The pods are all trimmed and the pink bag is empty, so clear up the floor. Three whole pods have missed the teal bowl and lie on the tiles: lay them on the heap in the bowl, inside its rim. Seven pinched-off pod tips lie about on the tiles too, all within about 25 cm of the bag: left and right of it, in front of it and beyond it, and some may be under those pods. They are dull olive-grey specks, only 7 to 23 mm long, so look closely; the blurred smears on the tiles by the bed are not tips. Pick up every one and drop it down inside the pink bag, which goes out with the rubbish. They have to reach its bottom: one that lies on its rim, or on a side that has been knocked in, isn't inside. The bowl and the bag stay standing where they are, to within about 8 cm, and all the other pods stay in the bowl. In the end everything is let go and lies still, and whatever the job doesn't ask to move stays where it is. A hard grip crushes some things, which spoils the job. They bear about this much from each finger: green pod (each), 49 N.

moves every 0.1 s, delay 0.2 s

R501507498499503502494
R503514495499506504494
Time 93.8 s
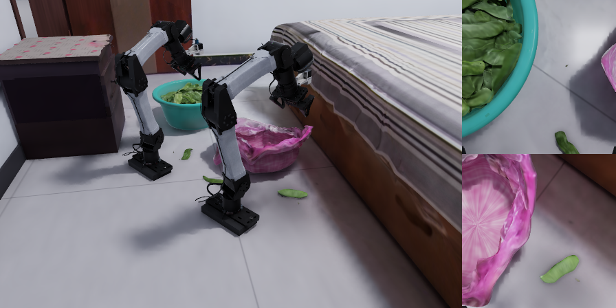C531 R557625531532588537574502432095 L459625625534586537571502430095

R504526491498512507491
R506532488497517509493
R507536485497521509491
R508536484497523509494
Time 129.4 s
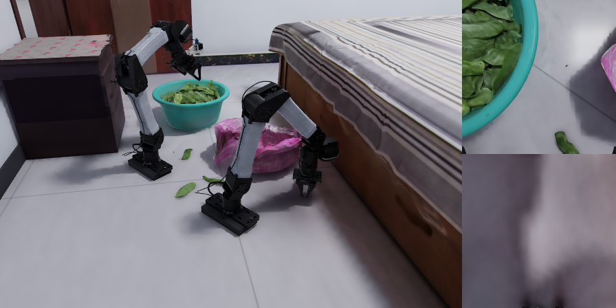C531 R571704514499600499597501477017 L459625625534586537571502430095

R497503500500500501495
R497503500500500501495
R497503500500500501495
R497503499500500501495
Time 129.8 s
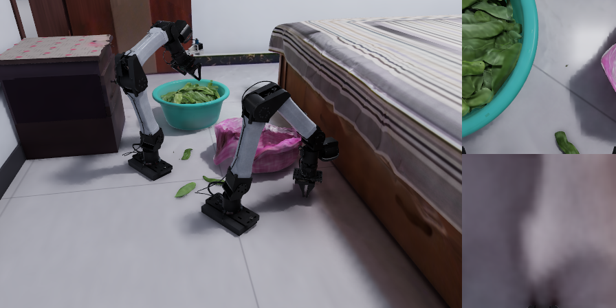C531 R571704514500600499597500476009 L459625625534586537571502430095

R497503499500500501495
R497503499500500501495
R497496499500500501495
R497489499500500501509
R497474499
R497459499
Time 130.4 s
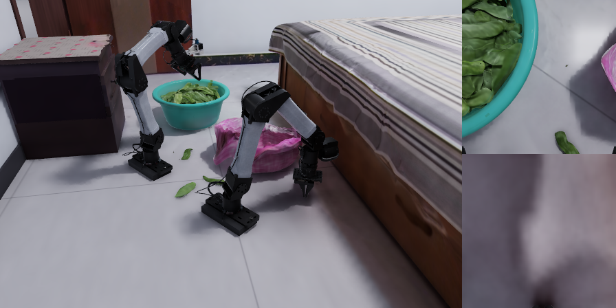C531 R571704514500600499597500476005 L459625625534586537571502430095

R501460500
R506467502501500497500
R503480500
R501487499
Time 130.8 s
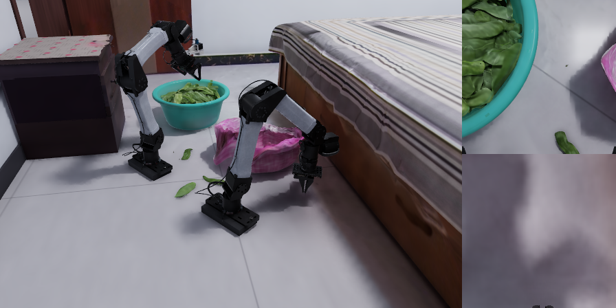C531 R570698514498600498597502477005 L459625625534586537571502430095

R504487500
R505487501
R506488501
R505490501
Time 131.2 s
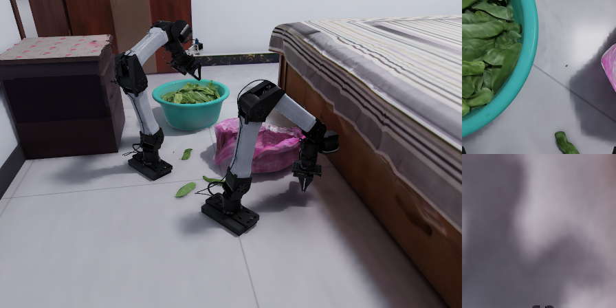C531 R569696514496600498597503477005 L459625625534586537571502430095

R503494500
R501498499
hold
hold
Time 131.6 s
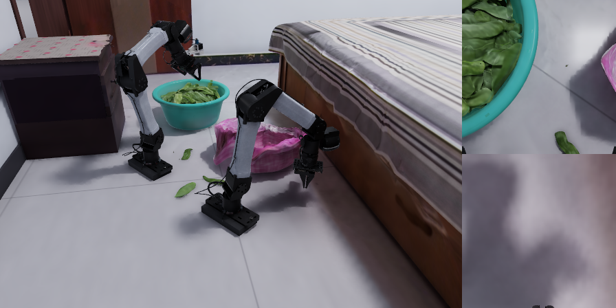C531 R570693514499600499597501477005 L459625625534586537571502430095

hold
R500490497502502499500
R499479495504505499500
R496459496507507497500
R494445496510510497500
R486438508510507497500
R478437519509504499500
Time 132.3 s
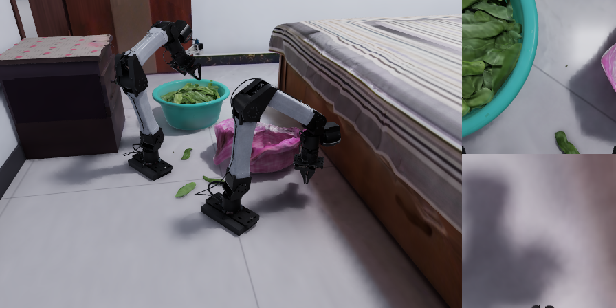C531 R570686513502600503596499473005 L459625625534586537571502430095

R470445533507500501500
R465451543506497502500
R466462544505497502500
R470470540504499502500
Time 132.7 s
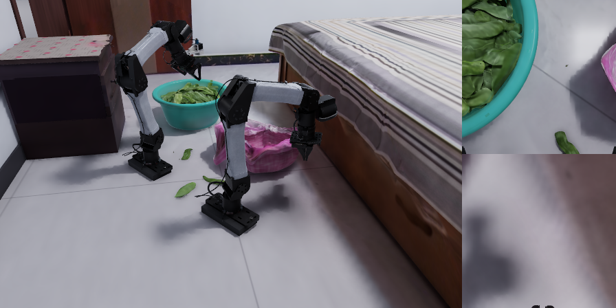C531 R567664520510599512595494471005 L459625625534586537571502430095

R475478537504500501500
R478483536503501501500
R481488538503501500500
R484491540503501500500
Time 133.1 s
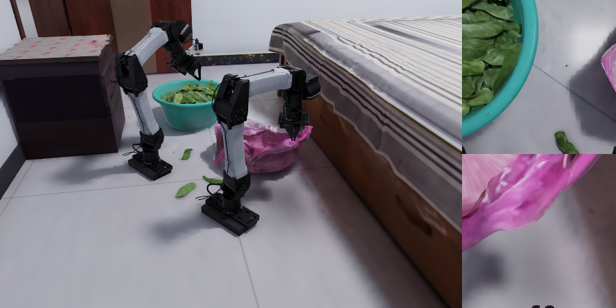C531 R557653534510598518597494477005 L459625625534586537571502430095

R487498541502501499500
R489503543501501499500
R491508544501501498500
R493510545502501497500
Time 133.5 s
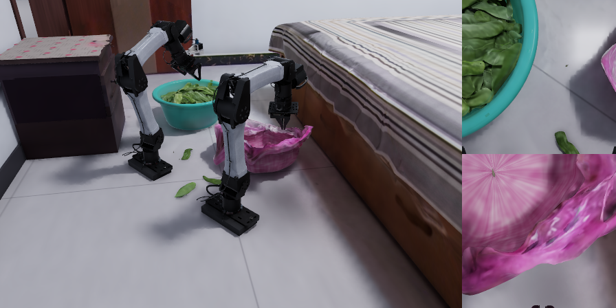C531 R550649546510597522598495481005 L459625625534586537571502430095

R496514546502501497500
R497517547503501496500
R499521548503501495500
R500525547503501495500
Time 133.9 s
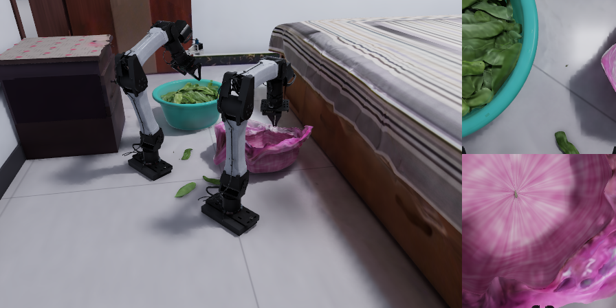C531 R543651558508597522599495484005 L459625625534586537571502430095

R501530545503501495500
R502535543503501495500
R503540539503501495500
R503545535503501496500
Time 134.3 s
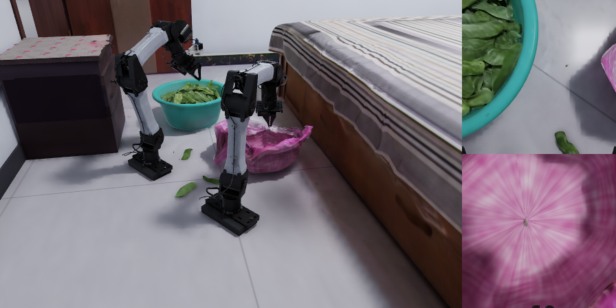C531 R541658570510597523599493486005 L459625625534586537571502430095

R505549530503501496500
R506551527504500497500
R506550520504500497500
R506546516505500498500
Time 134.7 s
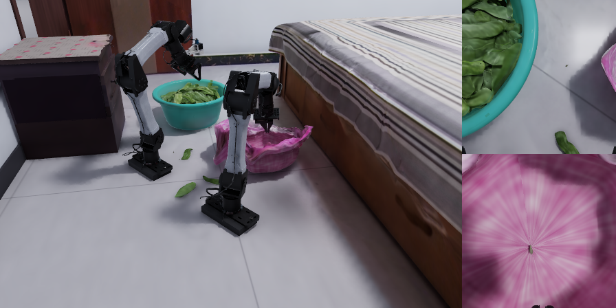C531 R540670578511596524599492487005 L459625625534586537571502430095

R505538513505500498500
R505532510505500498500
R505527508504500498500
R504525505503499499500
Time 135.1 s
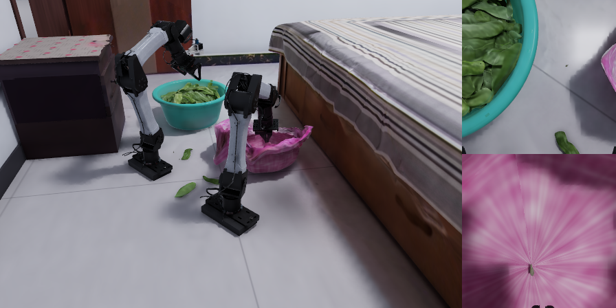C531 R540681579512596526599491487005 L459625625534586537571502430095

R504523504
R503522503
R502522502502499500500
R502522501
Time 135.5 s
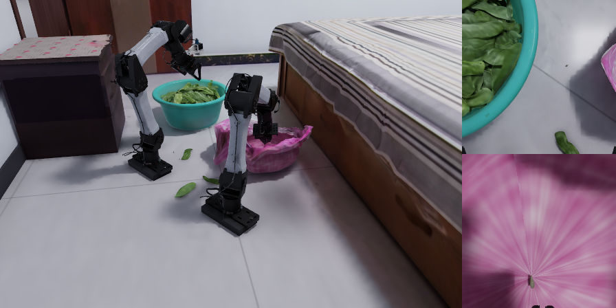C531 R540686580513595528599491486005 L459625625534586537571502430095

R502520501
R503517502501499500518
R504516503501499500518
R503516502500499500511
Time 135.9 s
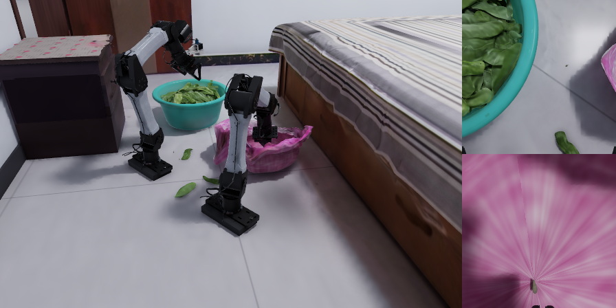C531 R539689579512595529599492487009 L459625625534586537571502430095

R503516501
R502516500
R502515500
R502514499
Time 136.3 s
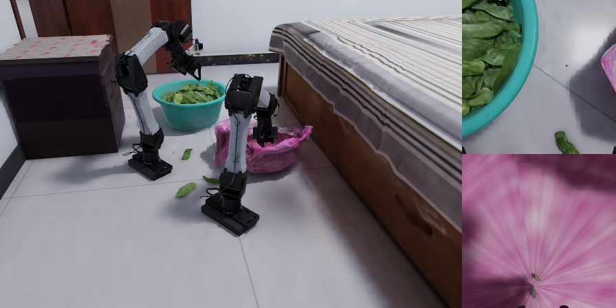C531 R540689580512594531599492487023 L459625625534586537571502430095

R502515499
R502512499
R502507501
R501501502
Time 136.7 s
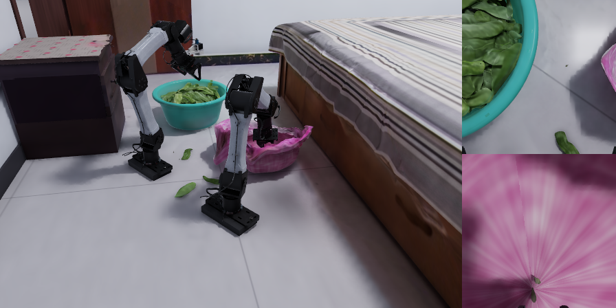C531 R540692579512595530599492487023 L459625625534586537571502430095

hold
hold
hold
hold
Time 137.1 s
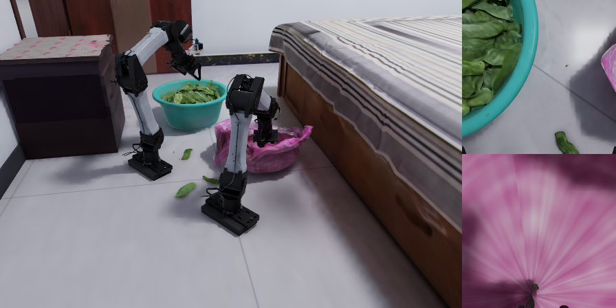C531 R540693580512595530599491487023 L459625625534586537571502430095

R501490503500502499500 L499509496498497501494
R502480508501504497500 L498519491495495502494
R503465511502506496500 L497528487493492503491
R507452514503508494500 L497528486493490503494
R505449512503509494500 L497524489495489502500
